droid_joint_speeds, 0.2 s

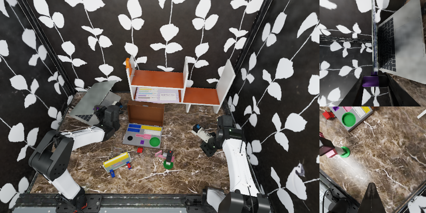R joints -10 66 57 -67 -20 -53, 226 -284 152, 29 29 -91, 71 -71 0, 0. L joints -25 98 53 21 -65 60, 432 273 180, 73 65 -19, -6 -22 -97, 48. Camera -131 -64 882, 65 -1 -76, 0 -100 2

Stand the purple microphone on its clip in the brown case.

[0.00, 0.00, 0.00, 0.00, 0.00, 0.00, 1.00, -0.12, -0.01, 0.09, -0.21, -0.11, -0.12, 0.58]
